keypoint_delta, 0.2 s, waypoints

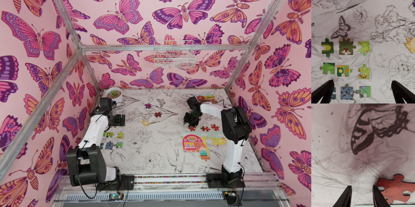R 231 862 505, -21 98 4, 89 21 -41, 35. L -250 738 452, -1 91 42, 100 0 2, 92. Camera 879, 0 77 63, 100 0 0

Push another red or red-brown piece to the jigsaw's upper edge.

R512502500501499511508501506 L499500500503500499503501501
